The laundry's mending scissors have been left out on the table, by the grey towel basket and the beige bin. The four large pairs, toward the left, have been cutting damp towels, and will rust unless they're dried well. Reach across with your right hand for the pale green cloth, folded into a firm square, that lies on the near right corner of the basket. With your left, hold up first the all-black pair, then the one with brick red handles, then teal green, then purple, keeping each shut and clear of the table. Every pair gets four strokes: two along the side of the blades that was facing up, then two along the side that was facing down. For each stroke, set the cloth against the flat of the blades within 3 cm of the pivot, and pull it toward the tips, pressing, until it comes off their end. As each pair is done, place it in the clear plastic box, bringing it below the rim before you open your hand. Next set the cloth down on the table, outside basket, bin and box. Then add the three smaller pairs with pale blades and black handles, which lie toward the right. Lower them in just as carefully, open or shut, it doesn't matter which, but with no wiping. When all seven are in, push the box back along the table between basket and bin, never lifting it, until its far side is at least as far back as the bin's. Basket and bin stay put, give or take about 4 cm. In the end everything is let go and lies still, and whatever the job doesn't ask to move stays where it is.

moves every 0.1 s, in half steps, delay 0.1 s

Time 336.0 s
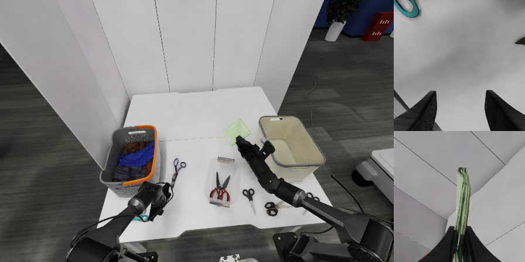C546 R542644375472509596558581509007 L453710325502599512534488593047

L436530459484468501500
L448524464486474501500
L446526464486470501500
L438528465486466501500
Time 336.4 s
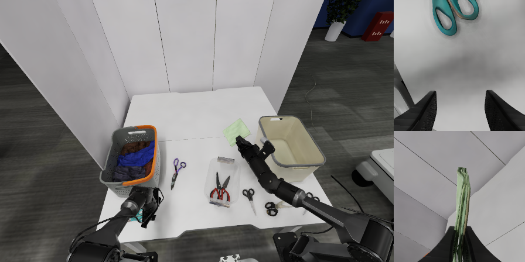C546 R542644375472509596558581509007 L444714320500600505517495598047

L428530467486458499500
L427532473488456499500
L423530487490456498500
L420528500494458498500
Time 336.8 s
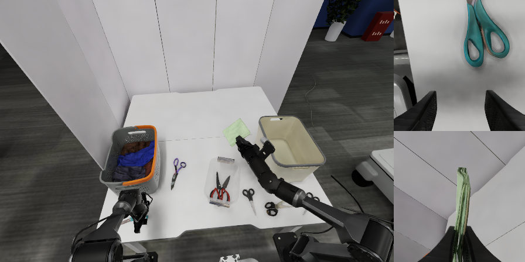C546 R542644375472509596558581509007 L432718315501600498491502600047

L442520505498472500500
L445516516502478502500
L445516522502480502500
L443516525502480502500
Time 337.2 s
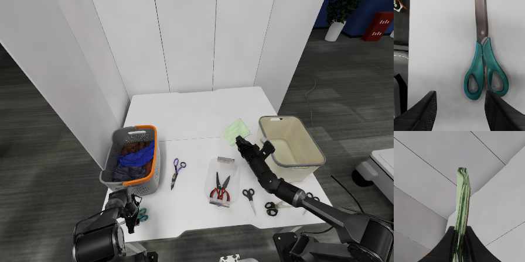C546 R542644375472509596558581509007 L422721316501600496474504596047

L451514522504484502500
L467520516502490502500
L478526511
L486526507
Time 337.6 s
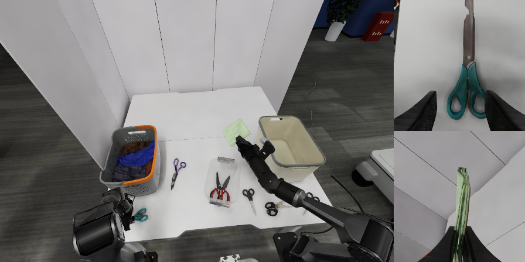C546 R542644375472509596558581509007 L416724319501600497467503594047

L488524507502498502500
L492522504
L494522502
L496522498
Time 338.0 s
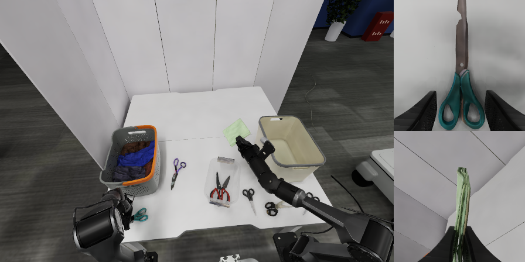C546 R542644375472509596558581509007 L414727320500600499466501594047

L496522498498498500500
L498516496
L500510496
L500508494
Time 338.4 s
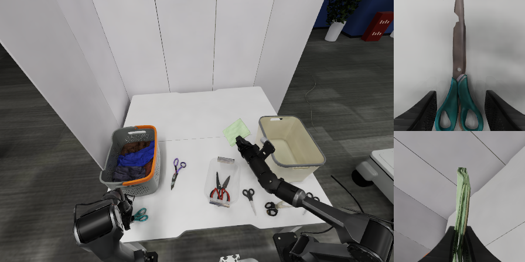C546 R542644375472509596558581509007 L413729321500600499465501594047

L502508494
L502508494
L502506494
L500504496
hold
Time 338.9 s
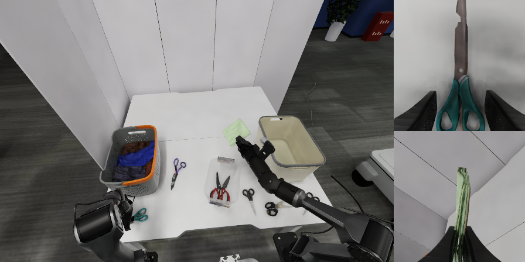C546 R542644375472509596558581509007 L414729320500600498465501594047

hold
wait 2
L500512496
L500524492
L500532492
